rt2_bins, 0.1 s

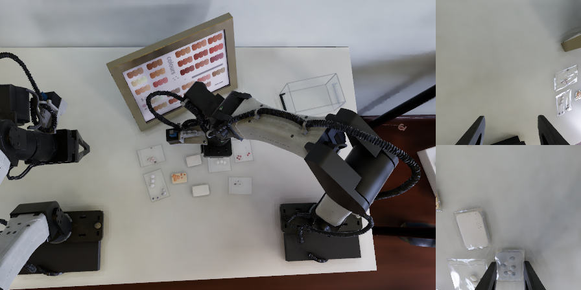R 188 -43 16, -6 17 -98, 100 3 -5, 28. L 169 265 84, 12 -31 -94, -1 -95 31, 57. Camera 2 1 867, 21 -8 -97, -4 -100 7

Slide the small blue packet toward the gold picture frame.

0 128 128 128 128 128 128 207 128 128 128 128 128 128 100
